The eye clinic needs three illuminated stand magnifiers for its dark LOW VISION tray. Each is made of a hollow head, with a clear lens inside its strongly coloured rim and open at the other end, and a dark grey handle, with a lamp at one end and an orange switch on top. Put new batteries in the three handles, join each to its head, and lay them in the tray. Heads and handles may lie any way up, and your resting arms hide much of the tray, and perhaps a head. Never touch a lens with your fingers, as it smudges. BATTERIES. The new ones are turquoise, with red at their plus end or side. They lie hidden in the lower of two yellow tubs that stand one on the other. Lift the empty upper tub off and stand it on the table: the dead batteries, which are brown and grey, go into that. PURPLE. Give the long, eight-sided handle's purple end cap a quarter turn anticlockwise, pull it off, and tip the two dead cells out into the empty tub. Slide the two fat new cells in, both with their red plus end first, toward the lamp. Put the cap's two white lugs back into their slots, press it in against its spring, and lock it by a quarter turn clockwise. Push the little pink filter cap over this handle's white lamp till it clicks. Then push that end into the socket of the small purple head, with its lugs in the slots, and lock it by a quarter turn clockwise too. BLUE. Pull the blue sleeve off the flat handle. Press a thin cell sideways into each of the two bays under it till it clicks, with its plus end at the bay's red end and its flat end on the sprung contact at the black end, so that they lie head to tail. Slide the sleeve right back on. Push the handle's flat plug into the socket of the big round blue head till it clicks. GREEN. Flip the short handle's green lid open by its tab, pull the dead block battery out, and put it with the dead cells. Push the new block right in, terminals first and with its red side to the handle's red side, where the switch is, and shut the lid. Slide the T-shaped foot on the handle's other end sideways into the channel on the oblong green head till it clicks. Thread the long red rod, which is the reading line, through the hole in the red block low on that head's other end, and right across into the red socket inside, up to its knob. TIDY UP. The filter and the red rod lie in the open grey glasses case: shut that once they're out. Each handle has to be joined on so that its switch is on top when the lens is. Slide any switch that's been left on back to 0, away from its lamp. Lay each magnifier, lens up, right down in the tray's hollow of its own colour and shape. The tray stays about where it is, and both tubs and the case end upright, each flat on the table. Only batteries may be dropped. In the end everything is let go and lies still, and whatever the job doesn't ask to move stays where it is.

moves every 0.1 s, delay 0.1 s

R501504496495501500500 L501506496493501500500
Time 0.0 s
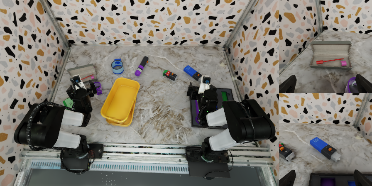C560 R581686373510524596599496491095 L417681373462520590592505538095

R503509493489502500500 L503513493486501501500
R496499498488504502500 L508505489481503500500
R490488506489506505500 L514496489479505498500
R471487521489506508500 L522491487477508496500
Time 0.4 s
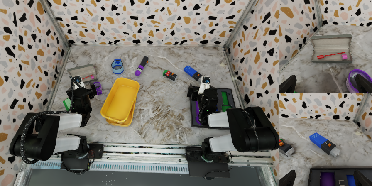C560 R580686372511531594599496490095 L418681371463529588593510536095

R459494528488506511500 L528497484473509495500
R448507531484506512500 L532507481468511495500
R446515531482506512500 L532510479467511495500
R446514531482506512494 L532508476467512495470
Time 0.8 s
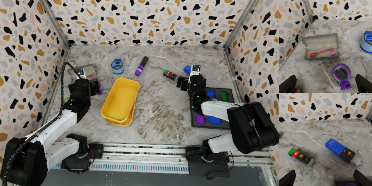C560 R564682384506541591599505491095 L427673369474546585597511524095

R447511531483505511494 L533505474467512494470
R449510530483505511488 L537504471463515494460
R450510528483504510491 L540504467460517494471
R451512525483504509487 L539502463456519493482
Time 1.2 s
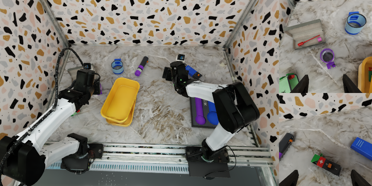C560 R545684397501554584598516489084 L439671365488570571599511506048

R451513523483503509491 L538501458454520492500
R450513521482502509487 L533499458453520492500
R450513520482502509491 L530498456453521492500
R450513520482502509487 L527497462457521492500
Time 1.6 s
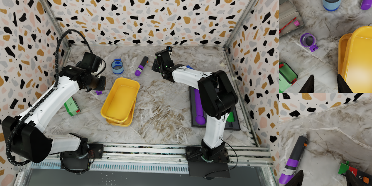C560 R528686408496564577596524485067 L451668360504592539599502485037

R450514518481501508491 L524497467461519493500
R453514518482501508492 L520503476470515495500
R456514518484501507500 L515509484478511497500
R467516514488500505500 L507513486487507499500
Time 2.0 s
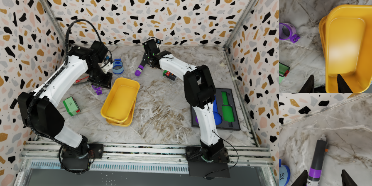C560 R511687420489572569593533481055 L459668357513599507595490470037

R476519511491500502500 L502513490492504500500
R488520504493500500500 L499508490495502500500
R495517503496500499500 L499507489495501501500
R499511499497500499500 L498505489495501501500
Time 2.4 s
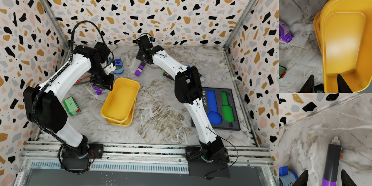C560 R504691426486575565591535479054 L460671356514599501594487468037

R499504499 L498503490495501501500
R498501500 L498503490495501501500
R498501500 L498503490495501501500
R498501500 L498503490495501501500
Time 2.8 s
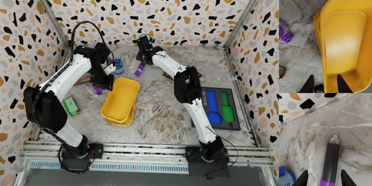C560 R504692426486576564591535478054 L460671356514599501594487468037

R499502499 L498503490496501501500
R500503498 L499503492496501500500
R499502499 L499502494
L500500497
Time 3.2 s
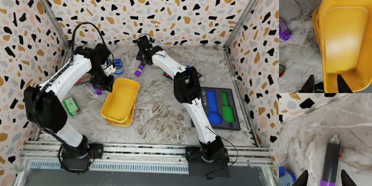C560 R504693426487576563591534478054 L459672354513599498594487467037

hold
hold
hold
hold
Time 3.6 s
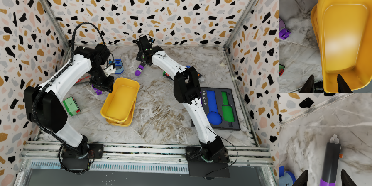C560 R504693426487576563591534478054 L459672354513599497593486467037

R498505497498500499500 L502505504502499500500
R497512495496499498500 L503510508503498499500
R496523497495499497500 L504522508503498499500
R496533499494499496500 L505530509504498499500
R499536503495500497500 L505532506503498500500
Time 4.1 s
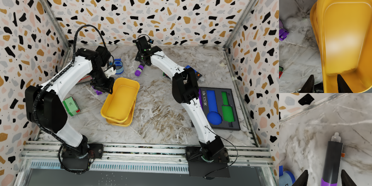C560 R502696426487578562592533478054 L459676353513599497594486467037

R502534505496501497500 L505529505502498500500
R504523504497501498500 L504519504
R504511504 L503513503501499500500
R504502503 L502506503
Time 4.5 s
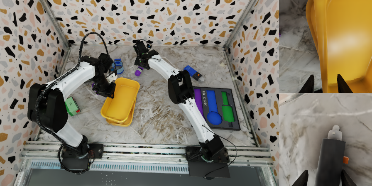C560 R501707427489581558593529477054 L460685352513599496594486468037

R503498502 L502502503
R503498502 L502502503
R503498502 L502502502
R503499502 L502502502
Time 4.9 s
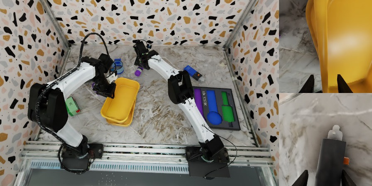C560 R501707427489581558593530477054 L460685353513599496594486468037

R503499502 L502502502
R502500501 L502502501
R502500501 L501501501
R502501501
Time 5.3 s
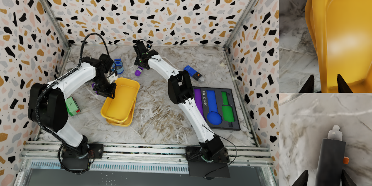C560 R501707427489581558593529477054 L460686353513599496594486468037

R502501501
R502500501
R502500501
R502500501
R502501501
hold
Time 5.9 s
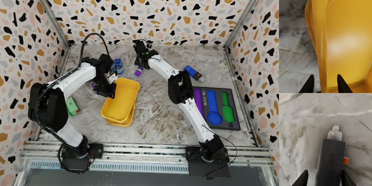C560 R501707427489581558593530476054 L460686353513599496594486469037

hold
hold
hold
hold
R500501499500500500467 L499500501500500500463
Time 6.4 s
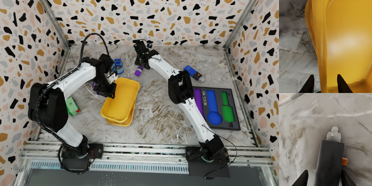C560 R502707428489581558592530476054 L460686353513599496594486469037

R499501499500500500467 L499500501500500500463
R498500499500499500482 L500500501500500500484
R499500498500499500483
R499498498500499500483 L500500500
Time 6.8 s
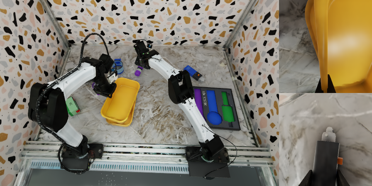C560 R502707428489581558592530476039 L460686353513599496594486469004

R499497497
R503488496 L499498498499500501496
R506478495 L498497496
R518462494499498499490 L498489494497499501496
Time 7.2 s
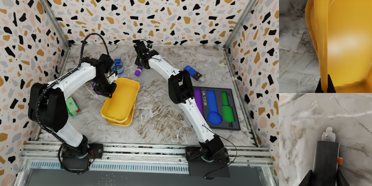C560 R502707428489580558592530476039 L460686353513599496594486469004

R530447492499497499490 L498481491496499502496
R545432493499497499490 L504466492496498502496
R552416497 L512455494497497501496
R551402503506498502490 L530456501500497499496
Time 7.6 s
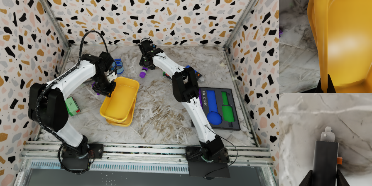C560 R512704423491586551593525474039 L460681352511599495594488470004

R547397504508498503490 L543464504501497498496
R538405504508497503490 L557484505500498498496
R531416502508497503490 L565500507500498498497
R517431503509497503490 L569510507499498499497
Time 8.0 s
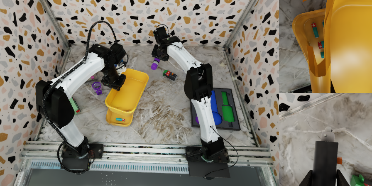C560 R528686425492585552593525472039 L476672355512599497594488467004

R508440502509498503490 L570512509500498498497
R499446502510497504490 L570513513503499497497
R496448503510497504490 L569515514504499495497
R495451503510497504490 L558525513504500495497
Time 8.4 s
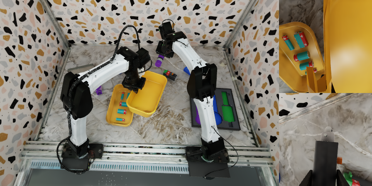C560 R533681425492585551593525472039 L498679355510599494593488465004

R496451503510498504490 L549533511504500495497
R496451503511498504490 L530531506502499497497
R496451504511498504490 L519524503500500499497
R497454504510498504490 L510511501
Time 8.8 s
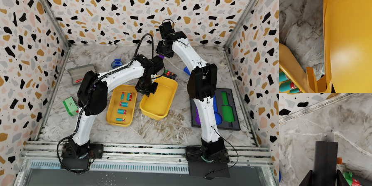C560 R533680425491585552593526473039 L511691356511599495592488463003

R497463504508499503490 L506503501
R498479503505499502490 L505497500
R499498500 L504495500
R500510499 L504495500
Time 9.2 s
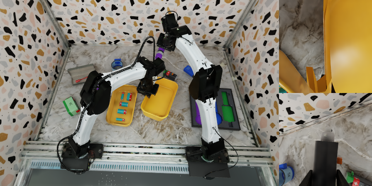C560 R532666426488579560592532477039 L512694356510599494592488463004

R500513499 L504495500
R500513500 L503495500
R500512500 L503495500
R499510500 L502496500
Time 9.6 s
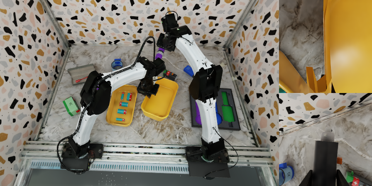C560 R532666426488579560592531477039 L512694356510599494592488463004

R500509500 L502496501
R500508501 L502496501
R499504502 L501496501
R499503502 L501496501
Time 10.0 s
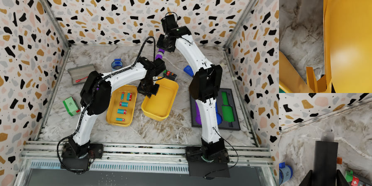C560 R532668425488580559592531477039 L513694356511599494592488463004

R499503502 L501496500
R499503502 L501496500
R499503502 L501496500
R499503501 L501496500
R499503501 L501496500
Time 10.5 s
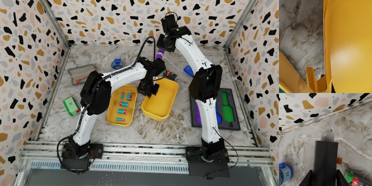C560 R532668425488580559592531477039 L513694356511599494592488463004

R499502501 L501496500
L501496500
L501497500
R500497501 L500497500
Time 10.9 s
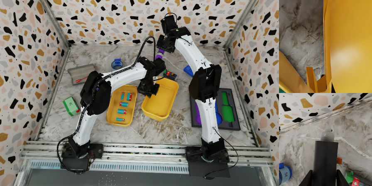C560 R532669426488580558592530477039 L513694356511599495592488463004

R500497501 L500498500
R500497501
R500497500
hold
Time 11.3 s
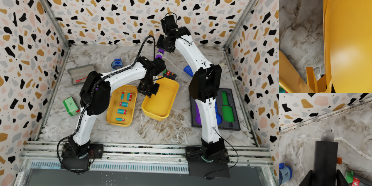C560 R532669426488580559592531477039 L513693356512599495592487463004

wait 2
L501504502501499499497
L503507504502499498497
L503515504
L501523502
L498526499499500501497
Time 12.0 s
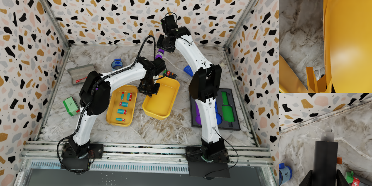C560 R532669426488580559592531477039 L514694357514599497592486463004

L497526498
L497522497498500502497
L496520496498500503497
L496516497498500503497
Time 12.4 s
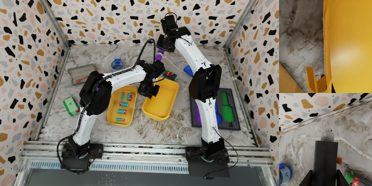C560 R532669426488580559592531477039 L514698357514599497592486463004

L496516496497500503497
L495516496497500503497
L495516496497500503497
L495516496497500503497
L495516496497500503497
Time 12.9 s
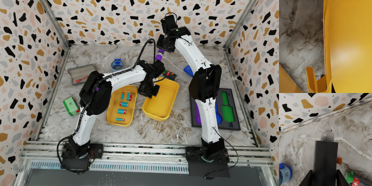C560 R532669426488580559592531477039 L514698357515599497592486463004

L496514496497500503497
L497512498498500503497
L498510499
L498509499
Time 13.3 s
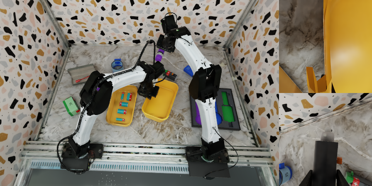C560 R532669426488580559592531477039 L513700356513599496592486463004

L499505499
hold
hold
hold
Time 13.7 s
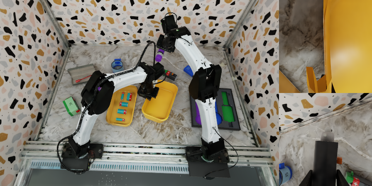C560 R532669426488580559592531477039 L513702356512599495592487464004

L499500500500500500531
L499500500500500500531
L498500499500500500522
L497500498
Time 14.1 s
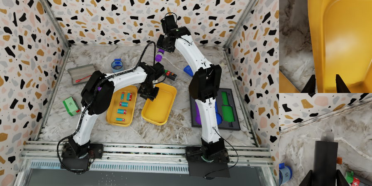C560 R532669426488580559592531477039 L513702356512599495592487464033

L495495498499500502500
L494488498
R500500499 L496474505503497500506
R499501499 L498461513507496499506
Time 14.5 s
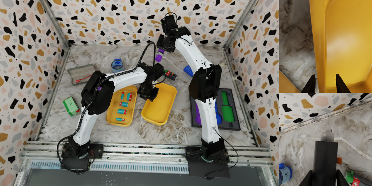C560 R532669426488580559592531477039 L512702355511599494592488464034

R496503493496501503490 L503444526518491493511
R493506488493502505490 L505433536528487489508
R486511474485505513490 L501423540536482484512
R479516462477506519490 L498420542540478481508
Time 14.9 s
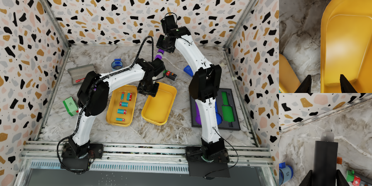C560 R531669425487581557591532474039 L513691360516598508594487469048

R471519450470508526490 L493421537539476479513
R465520442465508530490 L491421535538475478509
R464521438463508531490 L489426530535477478507
R467520435462508531490 L488429525532479478500
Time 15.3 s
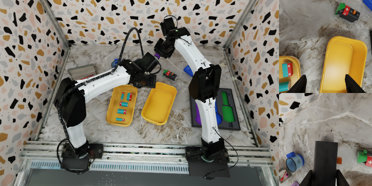C560 R524675415471587540579545458038 L510673367527587542596479483062

R473514440467507527490 L491448523525485482500
R478508447472506523490 L494464522518489487500
R484501463482504516490 L498479520512493492500
R490499474488502510490 L498488517508496495500
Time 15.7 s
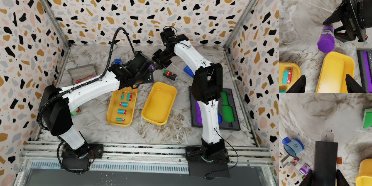C560 R518683400454587517564545438038 L507663371532574560594468490064

R493496482493500507490 L498489513506497496500
R495496485494499505490 L498489512506497497500
R496496485495498505490 L498489511505497497500
R496496485495498504490 L497489511505497497500
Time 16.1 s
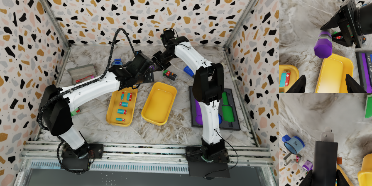C560 R517684398451586515560546435038 L508663372532572561594467490064

R496496485495498504490 L497489511505497498500
R497496485495498504490 L497489511505497498500
R498497487495498503490 L498490510505498498500
R498498490496499502490 L498491507504498498500
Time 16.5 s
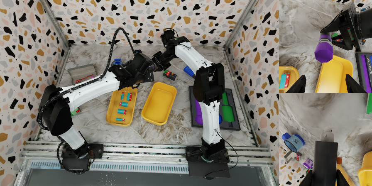C560 R516683397449585513560546434038 L508662373532571562594466491064

R499500493497499501490 L499493504503499499500
R500502495 L500496501
R501502497 L500497500
R501501499 L500498499
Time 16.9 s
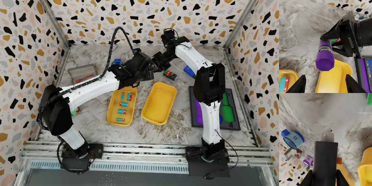C560 R515682395447584511559546434038 L508661375532569565593465491064

L500498499
L500498499
L500498499
L500498499
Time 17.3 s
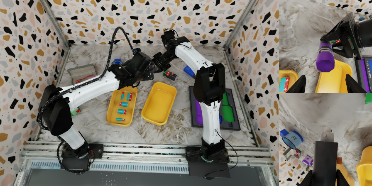C560 R516683394447584510559545433038 L508661375532569565593465491064

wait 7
L502501504
L504503508501501499500
L507509515
L510515522
L511521522
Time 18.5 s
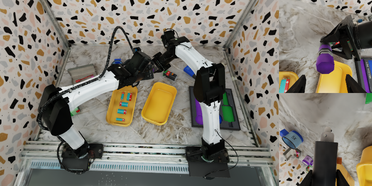C560 R516683394447584510560545434038 L507660376532568566593465490064

L512525519498501501500
L510517513
L509510509
L507505507
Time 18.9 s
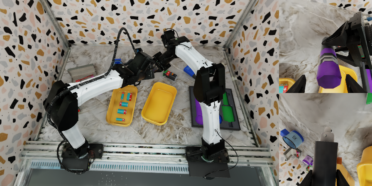C560 R516682394447584510560546434038 L509666380531569565594467491064

L507505507
L506506506499501499460
L506506506499501499460
L506506506499501499475
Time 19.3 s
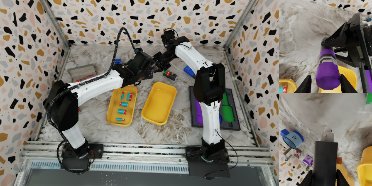C560 R516682395447584511560546434038 L509665380531569566594466490040

L505506505499500500487
R499501498 L504505504499500500487
R497501497 L502505503499500500487
R495501496 L500505501
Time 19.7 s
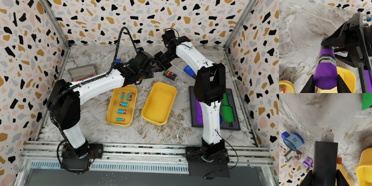C560 R517682396449585512559545433038 L510666381532569565593466490035

R495500495 L500504501
R495500495 L500504501
R495500495 L500504501
R495500495 L500504500
R495500495 L500504500
R495500495 L500504500
R495500495 L500504500
R496500495 L500504500
R496500495 L500504500
R496500495 L500504500
R496501495 L500504500
R496501495498499501515 L500504500
R496501495498499501515 L500504500
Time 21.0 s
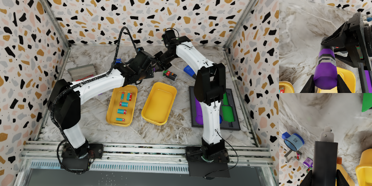C560 R517682396448585512559546433039 L510666381532569565593466490035

R497500494498499500513 L500504500
R510503502500502497500 L501494498
R523499508501504495500 L504485496503501497490
R530494508501504493500 L504483497504501496490
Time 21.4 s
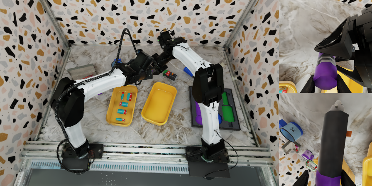C560 R510681391443582505561546436052 L509671383529572563595469493035

R537485509503504491500 L504485496503502496490
R544478512507504490500 L505486495502503497490
R544476508515499484505 L497485488498509496490
R543478503522494477505 L489487480494514495490
